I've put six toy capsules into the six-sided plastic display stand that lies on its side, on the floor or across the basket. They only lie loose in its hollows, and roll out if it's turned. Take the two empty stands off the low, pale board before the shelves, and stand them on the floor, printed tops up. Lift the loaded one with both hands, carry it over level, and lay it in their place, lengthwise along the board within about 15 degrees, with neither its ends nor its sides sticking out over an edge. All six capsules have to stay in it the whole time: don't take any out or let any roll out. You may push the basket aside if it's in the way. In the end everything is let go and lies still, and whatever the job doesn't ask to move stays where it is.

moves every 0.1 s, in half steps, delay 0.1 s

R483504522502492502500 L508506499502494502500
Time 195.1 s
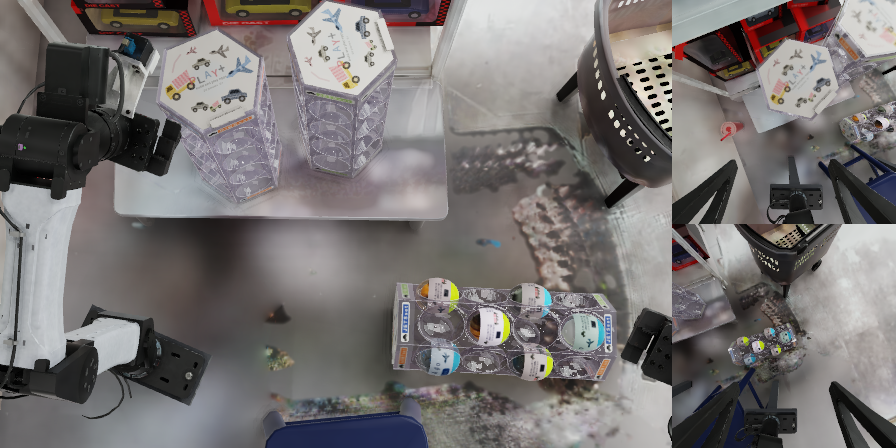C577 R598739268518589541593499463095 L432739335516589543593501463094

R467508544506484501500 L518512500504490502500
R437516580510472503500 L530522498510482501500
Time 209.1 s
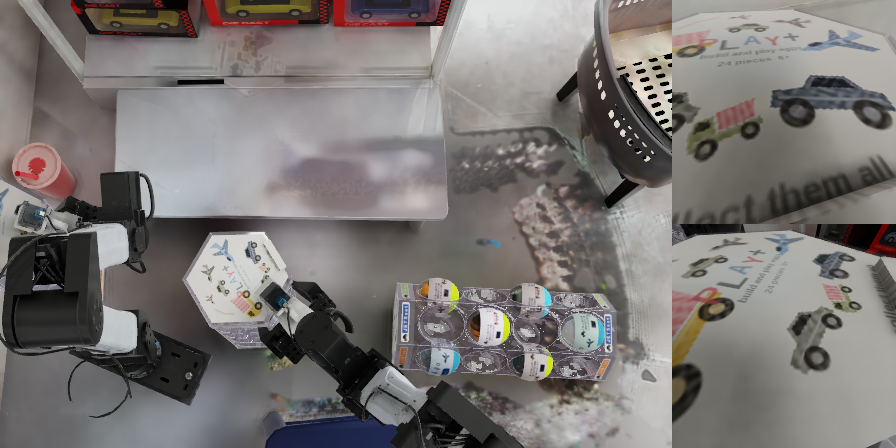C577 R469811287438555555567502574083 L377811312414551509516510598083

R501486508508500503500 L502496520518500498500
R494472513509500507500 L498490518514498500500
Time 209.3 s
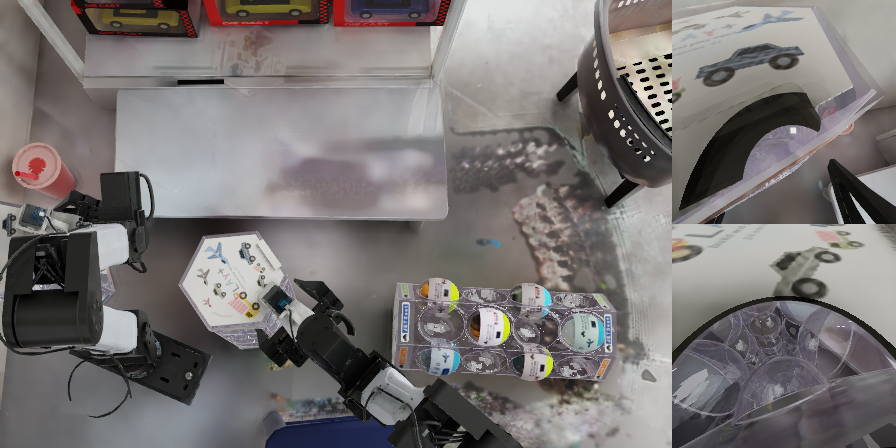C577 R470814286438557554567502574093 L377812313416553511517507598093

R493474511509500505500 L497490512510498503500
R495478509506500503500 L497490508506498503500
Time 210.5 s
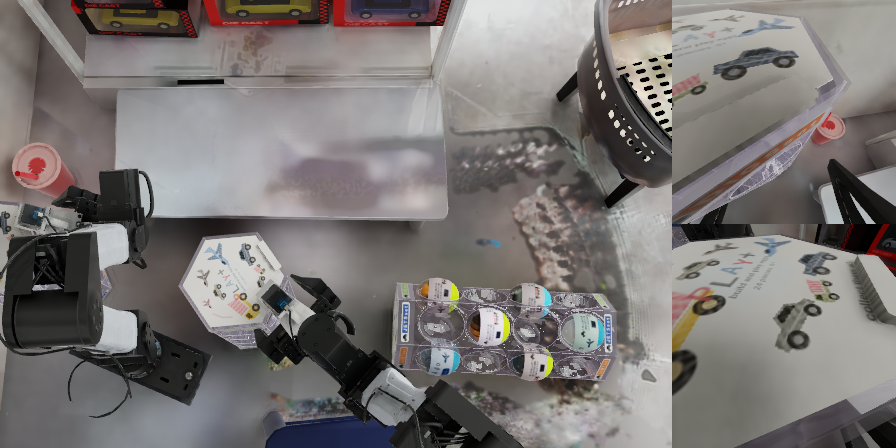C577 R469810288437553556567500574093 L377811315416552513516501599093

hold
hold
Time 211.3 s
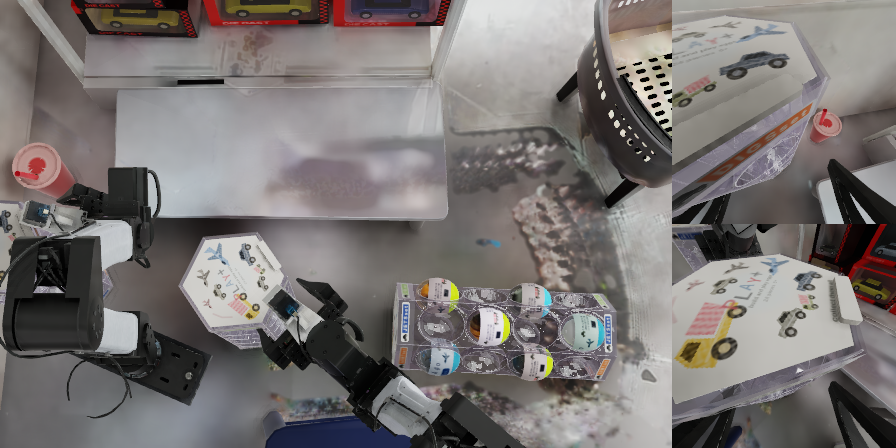C577 R472805285436551557567500574093 L380809316416552514518502598093

R551476456493500495500 L538480481
R550492466493500491500 L545474474
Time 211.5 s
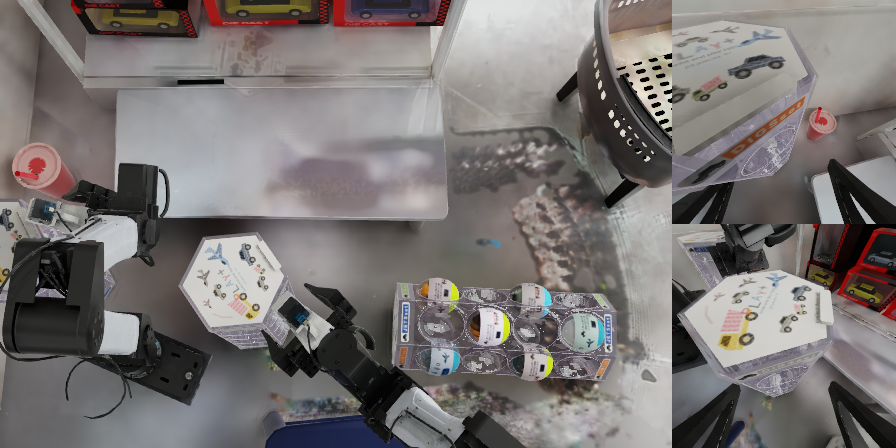C577 R476800282435549558567500574093 L383808317416552515518500598093

R549506476491500489500 L549466470498494500500
R559530491488500487464 L545466470494494501500
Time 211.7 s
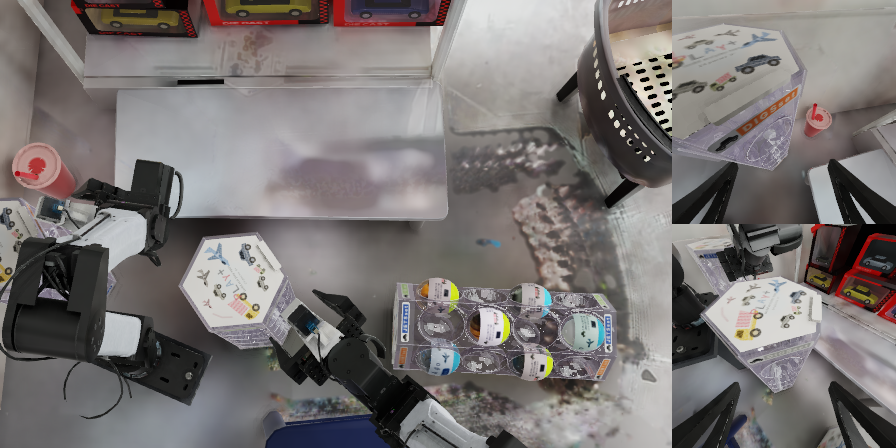C577 R479796279435549558567500574093 L388805317417553517519499598093

R575548501484500484464 L537468469492494501500
R595564505482500482481 L543484489481500494480
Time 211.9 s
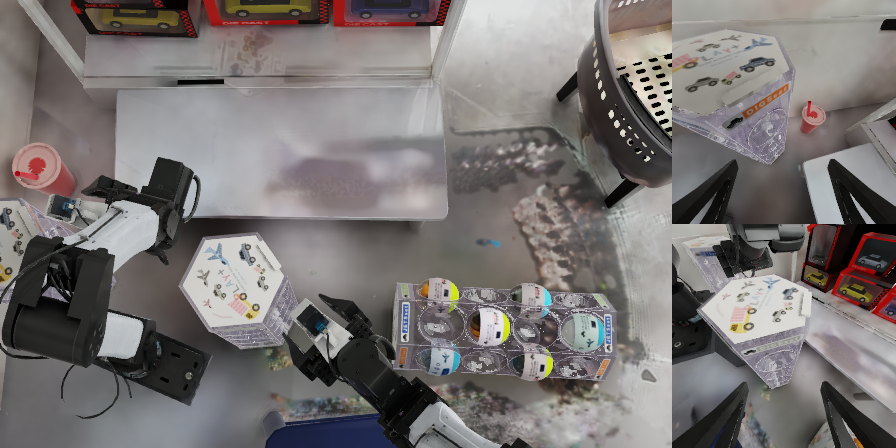C577 R484797280437551559568500573068 L392802318417553518520498598093

R603568504480496484500 L553500508470506487480
R612572494478494487500 L581522535455516477489
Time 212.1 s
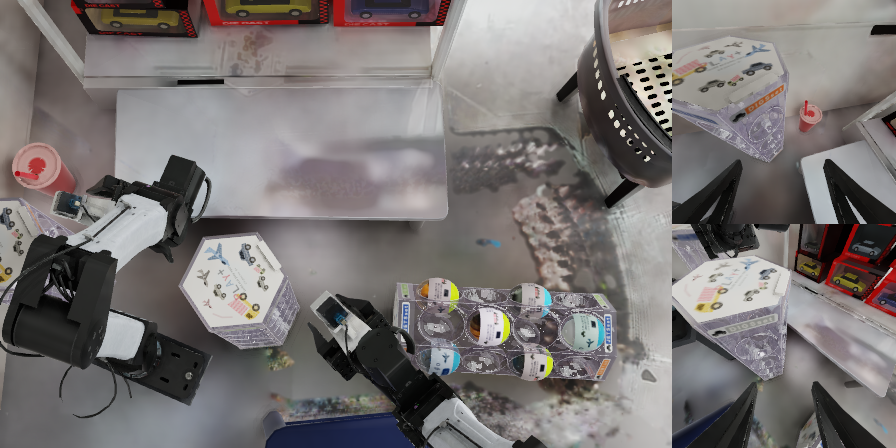C577 R492801282441555559571499571058 L396800319418553519521499598079

R613572488477492491500 L601540548446524468500
R612568474477490495500 L621554552439534465500
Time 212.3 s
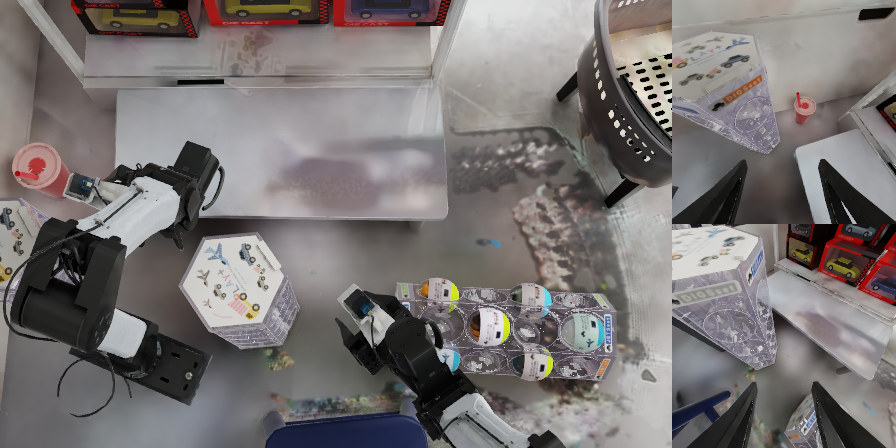C577 R503806284445560558573500569058 L402800325421559519526504597074

R609564467478490499500 L633562548435540464500
R607560455478490503500 L642568537435544464500
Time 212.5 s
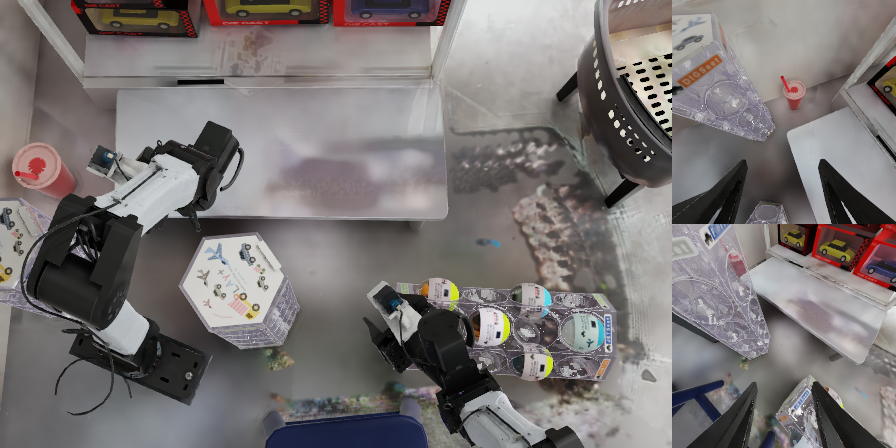C577 R514810284447564556574502567058 L412802332428567519535511593074

R605558449479492507500 L646570527435546466500
R601556439481494510500 L648572510440546467500
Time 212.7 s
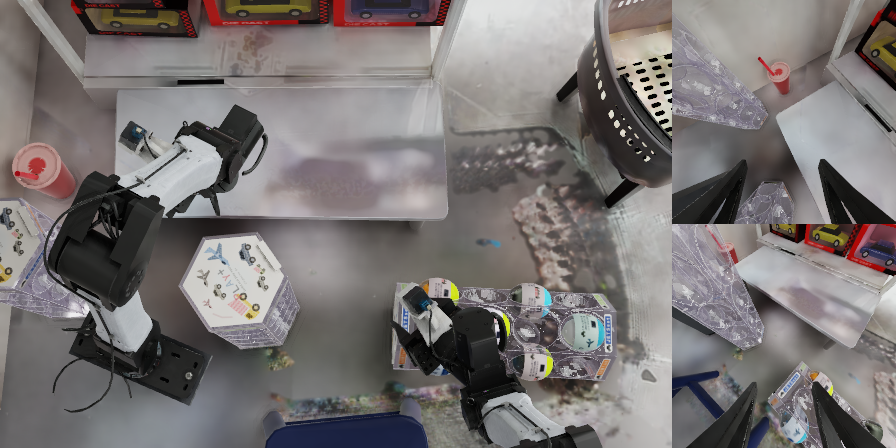C577 R526814283449566556576504565058 L424806338436575519547518586074

R597556434481496512500 L651572500444546471500
R594558428484500514500 L653574479448544474500
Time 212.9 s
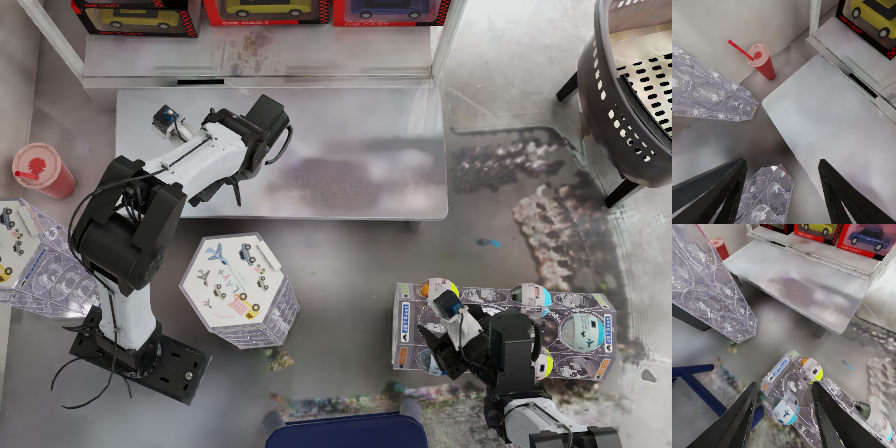C577 R537817281451567556579507561058 L436810342445581518559523577074

R592554426488502516500 L653574465455542479500
R590550427494506515500 L650576443462538484500
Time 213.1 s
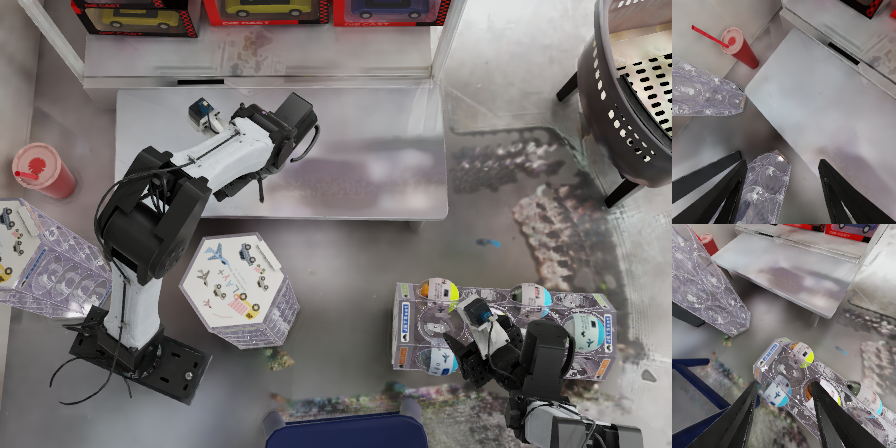C577 R548821278453567557582510556058 L449815343452586517570525567074

R586546431498510514500 L645576430466536488500
R583544436501512512500 L637574417475532491500
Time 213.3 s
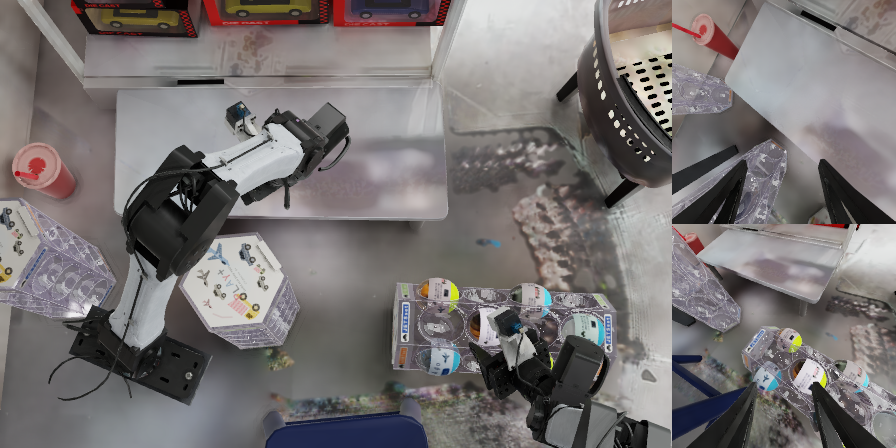C577 R559825274457568560586511549058 L462820341458589517578526556074

R581544440503512510500 L632570409481530492500
R583546450505512509500 L625568402489528493500
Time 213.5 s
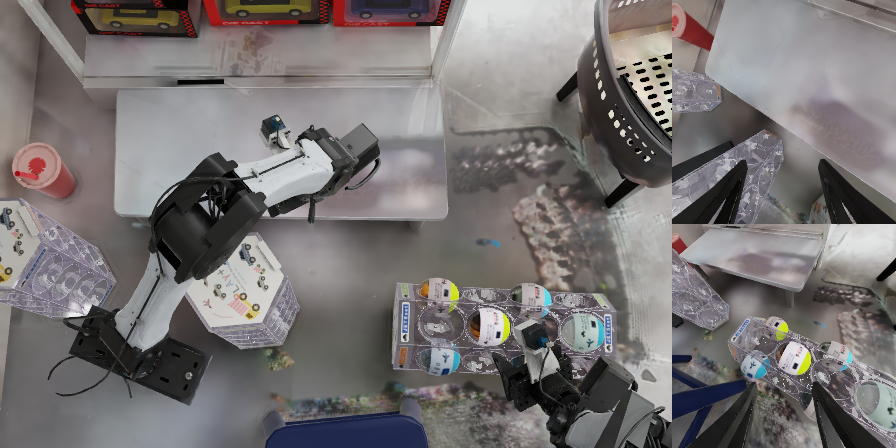C577 R569829269462568563590511541058 L474824336462591518585526546074

R584546460509512509500 L625568400495526491500
R580552464511512509500 L620566395497526488500
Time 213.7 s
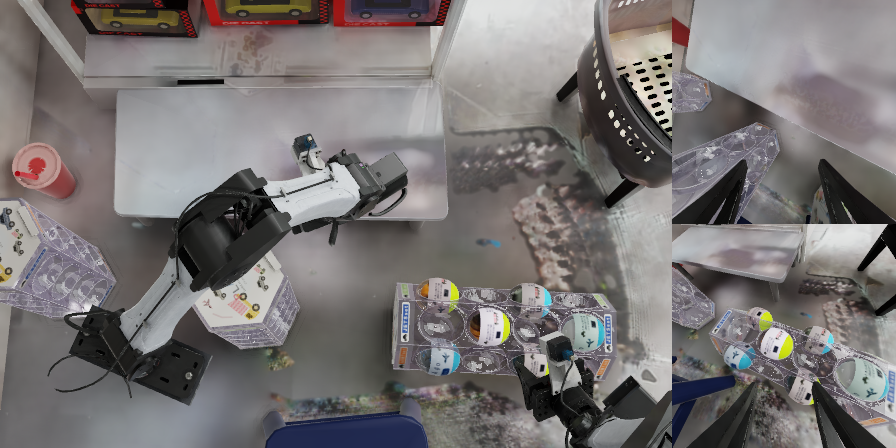C577 R580833266469567567594510534058 L485828329465591521590525537074

R576554465514514512500 L618566393498524486500
R571558469516514514500 L611564386500526484500
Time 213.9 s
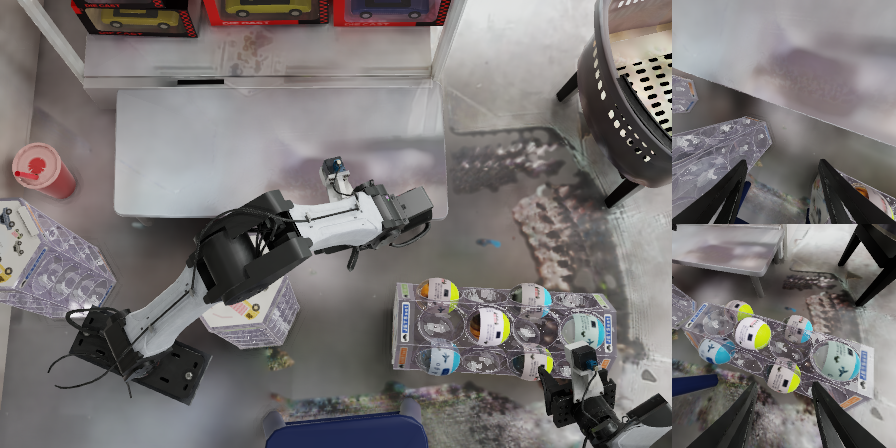C577 R590837264475566571596507528058 L495831321470592526593522528074

R571560473520514516500 L607562382500526482500
R564562478522512517500 L600562375500526482500
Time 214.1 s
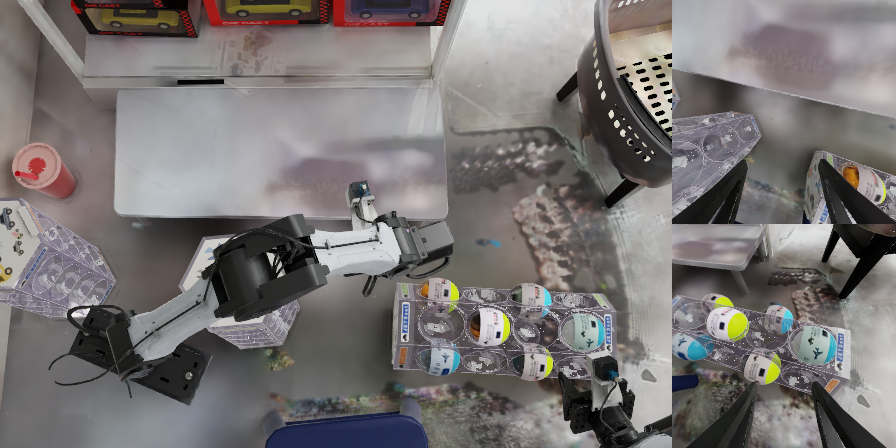C577 R601843261481564574598505521058 L505834312477593530597518519074

R560564479524512519500 L595562374500526480500
R542560483525512521500 L582560379498524482500
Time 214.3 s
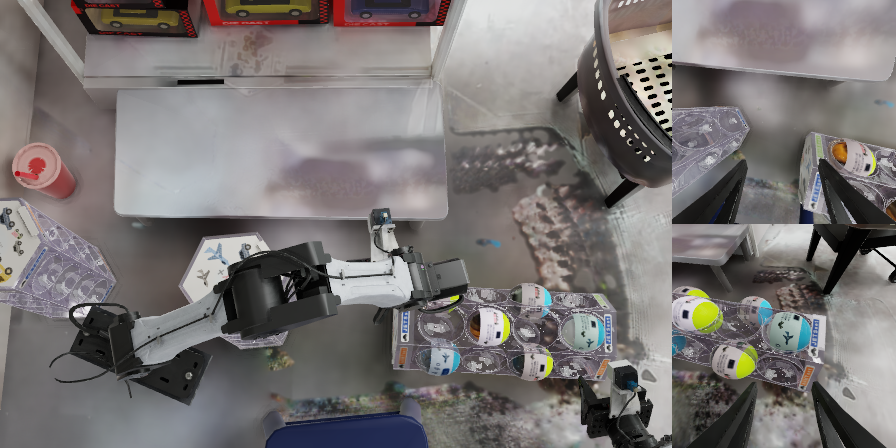C577 R611848259486561578599502516058 L513837302485593533599512510074

R525556489523510523500 L569556385498524484500
R500544498521506526500 L550552413496516486500
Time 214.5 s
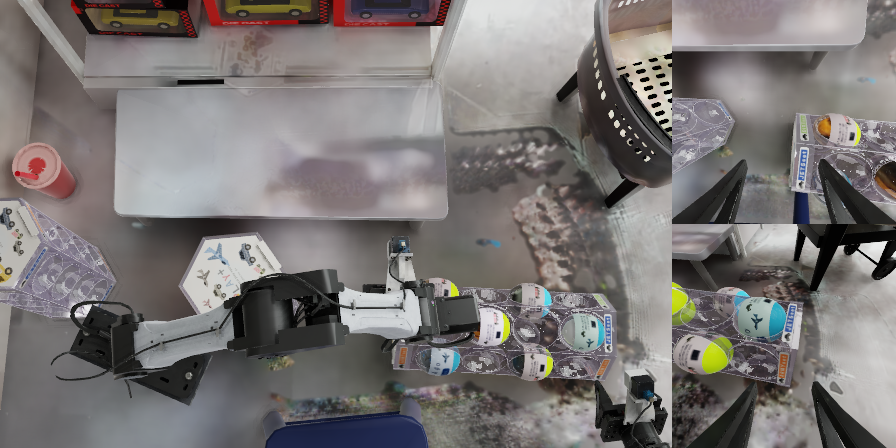C577 R619854258490558581599500512058 L521840292493593535600507501074

R485534506519504524500 L534550435497512490500
R468518506515502524500 L514542464495504495500
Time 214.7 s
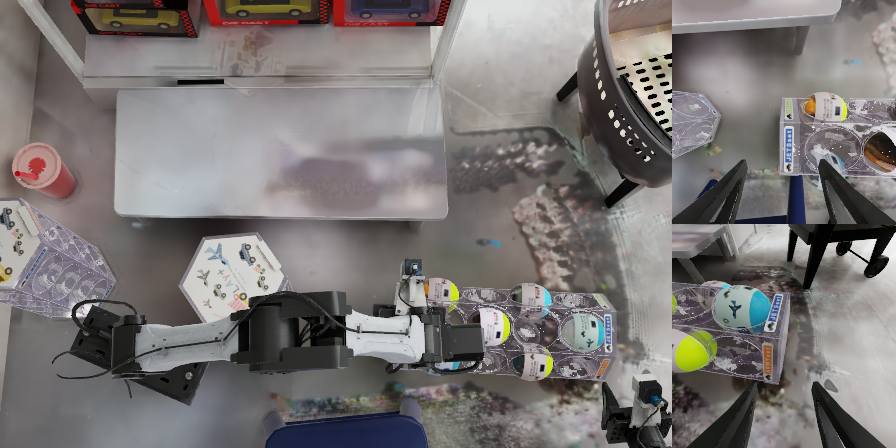C577 R623858257491555583599500510058 L525842284499593536600503494074

R460510503511500525500 L502534484
R462504503509500525500 L495530493
